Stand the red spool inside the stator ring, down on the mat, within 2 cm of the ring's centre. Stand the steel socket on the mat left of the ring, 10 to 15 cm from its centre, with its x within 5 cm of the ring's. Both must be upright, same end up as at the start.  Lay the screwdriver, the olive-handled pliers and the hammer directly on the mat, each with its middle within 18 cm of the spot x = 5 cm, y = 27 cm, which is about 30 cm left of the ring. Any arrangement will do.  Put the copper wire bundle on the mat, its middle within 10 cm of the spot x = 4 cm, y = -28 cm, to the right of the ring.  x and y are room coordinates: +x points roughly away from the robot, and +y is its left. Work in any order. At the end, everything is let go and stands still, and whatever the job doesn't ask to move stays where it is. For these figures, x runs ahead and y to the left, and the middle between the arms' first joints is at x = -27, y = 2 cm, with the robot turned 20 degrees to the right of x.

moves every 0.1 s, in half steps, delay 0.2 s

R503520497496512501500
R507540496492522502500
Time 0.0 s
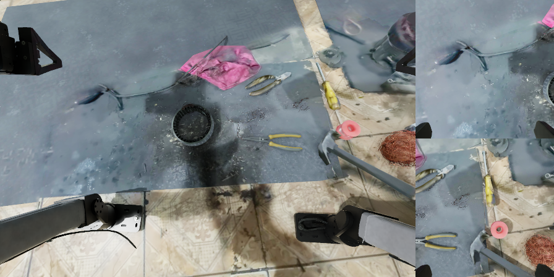C569 R595574310504589545600499494092 L420573318504588547600499493092

R514584490485548505491
R519608488482570503491
R527630486481592506492
R536636487481608506500
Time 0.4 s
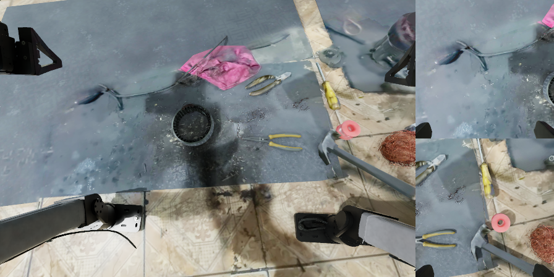C569 R595588307506594533598500480084 L420573318504588547600499493092

R540636494487606504500
R539638503489596505500
R533624511494572502500
R530604518500552500500
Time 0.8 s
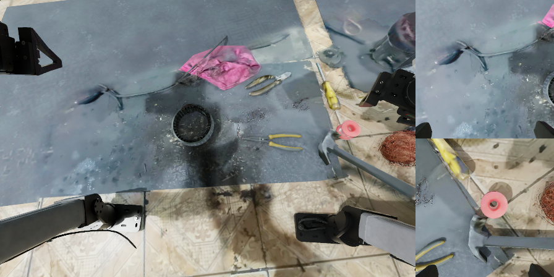C569 R598611302513598513579498439081 L420573318504588547600499493092

R529570519505534496500
R526548517507524494500
R520526511507516494500
R516514506503512495500
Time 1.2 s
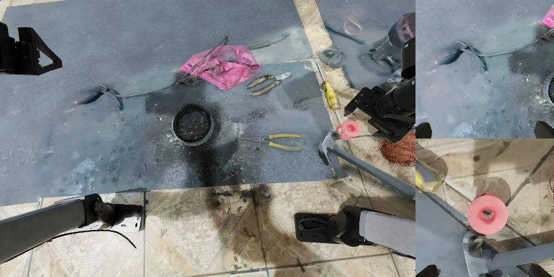C569 R599625304513599509567498426081 L420573318504588547600499493092

R514508498499510496500
R511508495496508495500
R510508491496508495500
R510508491496508495500
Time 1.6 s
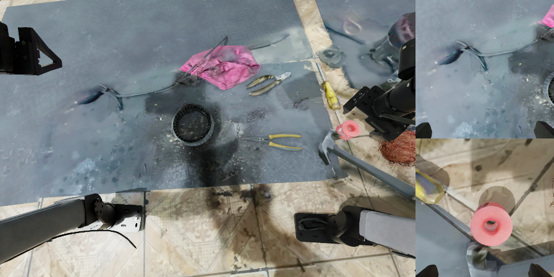C569 R600626306514598512565500424081 L420573318504588547600499493092

R510508491495508497500
R507508489495506497500
R507508489495506497500
R507508489495506497500
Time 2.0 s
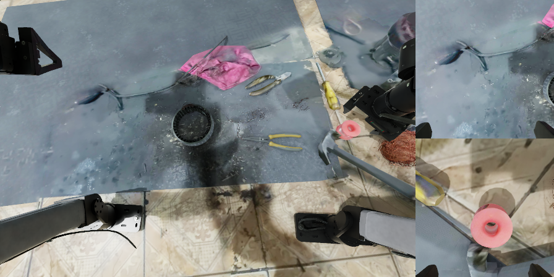C569 R600626306515598512565500424081 L420573318504588547600499493092

R507508488495506497500
R507508489495506497500
R507508489495506497500
R507506489495506497500
R507506489495506497500
R510526491495506497500
R515548493495506497500
R518568497497506497500
R521574502
R519558509
R519542513
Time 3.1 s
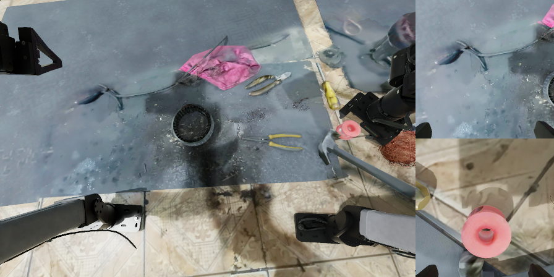C569 R601635304514599509563498423081 L420573318504588547600499493092

R516528512
R515524508
R511518503
R508512498
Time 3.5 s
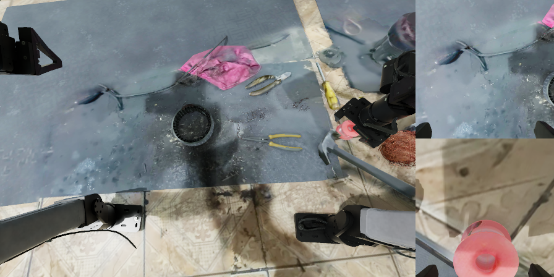C569 R603641307515598511562499422081 L420573318504588547600499493092

R507508494
R506508492
R505508490
R505506490
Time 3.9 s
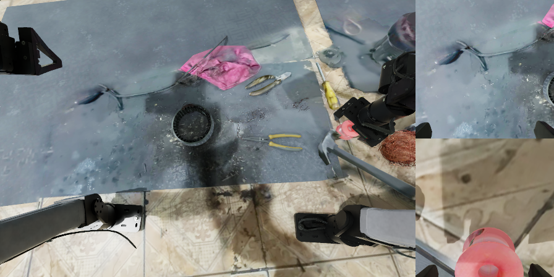C569 R603641308516598512562500421081 L420573318504588547600499493092

R505506490495498497500
R505506490495498497500
R505506490495498497500
R505506490495498497500
R505506490495498497500
R503506491
R502506493
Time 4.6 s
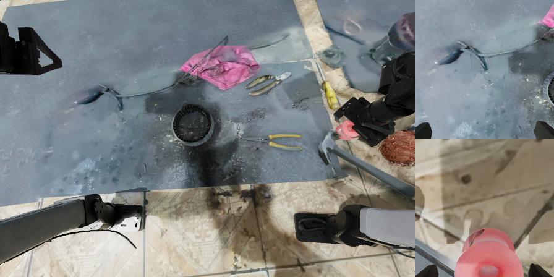C569 R604642307516598512562500422081 L420573318504588547600499493092

R500504494
R501502496
R501502496
hold
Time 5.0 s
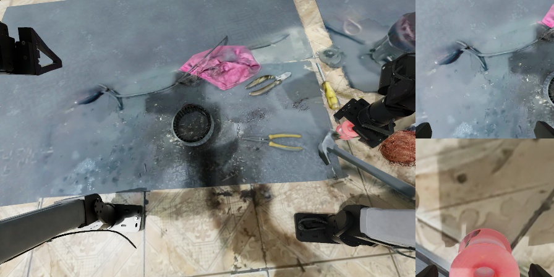C569 R604642307517598511563498422081 L420573318504588547600499493092

hold
R501502498498500501494
R499502498498500501494
R499502498498500501488
R499500498498500501488
R499500498498500501488
R499500498498500501488
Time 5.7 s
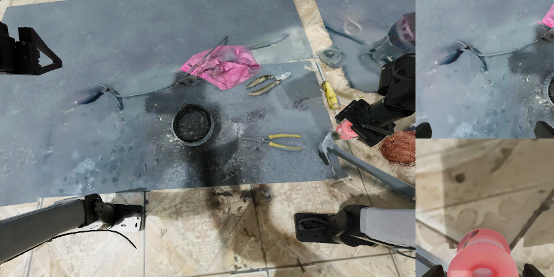C569 R604642306516598511563498422065 L420573318504588547600499493092

R499500498498500501488
R499500498500500500488
R499498498500500500488
R499498498500500500494
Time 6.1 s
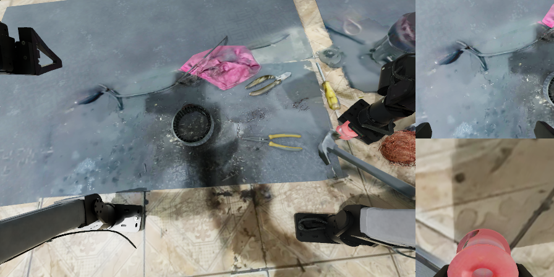C569 R604642306516598511563498422054 L420573318504588547600499493092

R499500498500500500494
R499480498500500500494
R499460498500500500504
R494414500500498500500
